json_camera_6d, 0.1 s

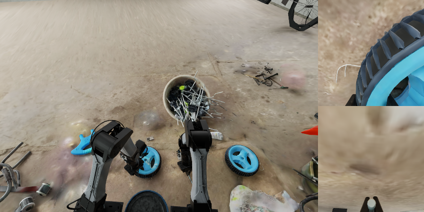R 180 422 946, 14 91 39, 94 -25 24, 6. L -143 394 933, -1 67 74, 67 -54 50, 37. Camera 1009, 0 -67 -75
{"right": {"position": [0.180, 0.422, 0.946], "rotation": [-0.314, -0.336, 0.888, 0.939, -0.247, 0.239], "gripper": 0.006}, "left": {"position": [-0.143, 0.394, 0.933], "rotation": [-0.742, -0.500, 0.447, 0.670, -0.544, 0.504], "gripper": 0.037}}

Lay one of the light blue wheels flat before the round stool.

{"right": {"position": [0.180, 0.422, 0.946], "rotation": [-0.314, -0.336, 0.888, 0.939, -0.247, 0.239], "gripper": 0.000}, "left": {"position": [-0.144, 0.402, 0.942], "rotation": [-0.745, -0.500, 0.441, 0.667, -0.547, 0.506], "gripper": 0.000}}
